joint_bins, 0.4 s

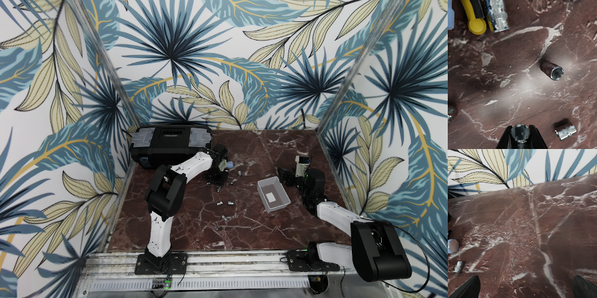R joints 3 73 23 28 -12 12, 364 -252 132, 88 25 -40, 14 -95 -27, 81. L joints -30 117 87 -54 14 -8, 331 65 54, -4 -26 -97, -40 -88 25, 15. Camera -91 64 896, 61 -2 -79, -2 -100 1

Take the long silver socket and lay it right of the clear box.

138 122 135 107 84 148 153 136 110 101 170 181 124 0
